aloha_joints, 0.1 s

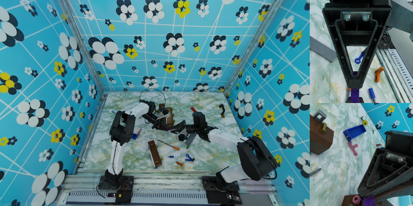R joints 25 86 41 8 -52 -89, 275 -34 146, 14 93 -35, 57 21 79, 23. L joints -25 124 95 -74 69 74, 285 0 140, -47 -81 -34, -83 29 47, 7. Camera -118 69 883, 64 1 -77, 1 -100 -1
[-0.438, 2.168, 1.666, -1.283, 1.210, 1.288, 0.08, 0.438, 1.508, 0.714, 0.146, -0.913, -1.555, 0.25]

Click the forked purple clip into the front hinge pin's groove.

[-0.438, 2.168, 1.666, -1.283, 1.210, 1.288, 0.00, 0.439, 1.507, 0.722, 0.150, -0.910, -1.553, 0.26]
